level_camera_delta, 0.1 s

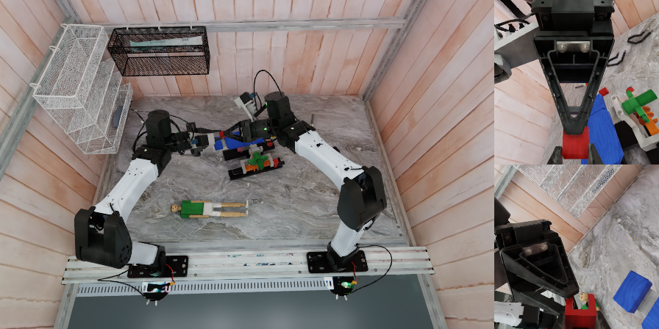R -66 685 500, -95 31 9, 29 70 65, 22. L -100 685 492, 91 21 34, 13 64 -75, 19. Camera 966, -1 87 49, 100 1 0

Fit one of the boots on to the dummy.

R499501500500500500478 L502499501500500500516
